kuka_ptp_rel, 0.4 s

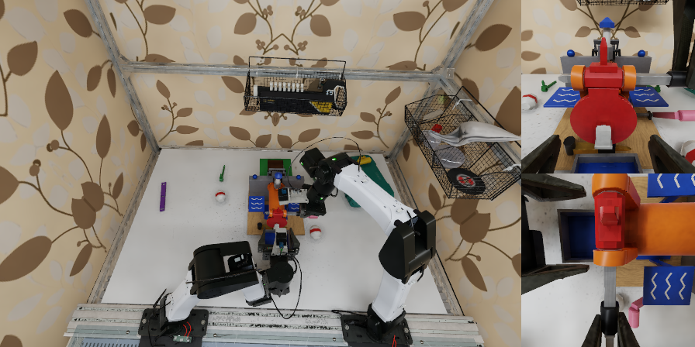R joints 30 106 100 -78 -14 -60, 302 -87 163, -4 26 -96, 100 1 -4, 15. L joints -75 121 40 80 -75 -1, 260 -6 109, 100 2 -1, 2 -100 -1, 85. Camera -128 51 879, 64 1 -77, 3 -100 1

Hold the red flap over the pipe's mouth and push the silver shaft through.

R: PTP_REL {A1 1.05, A2 0.90, A3 1.23, A4 -0.03, A5 0.10, A6 1.05}
R: GRIP(11.9)
L: PTP_REL {A1 -0.06, A2 -0.12, A3 -0.12, A4 0.01, A5 -0.05, A6 0.00}
L: GRIP(86.1)
